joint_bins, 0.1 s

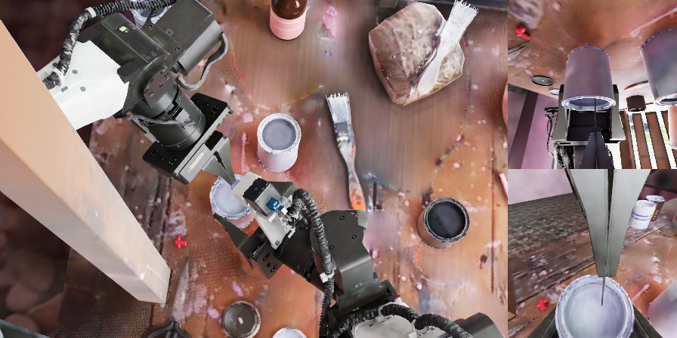R joints 45 113 38 54 -23 -8, 274 63 68, 32 89 -33, 94 -34 -1, 57. L joints -22 106 80 -60 38 -96, 287 82 124, -18 -59 -78, 95 -30 0, 0. Camera 68 -33 980, 27 10 -96, 34 -94 0

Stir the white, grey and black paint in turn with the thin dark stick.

128 128 128 128 128 128 122 128 128 128 128 128 128 0
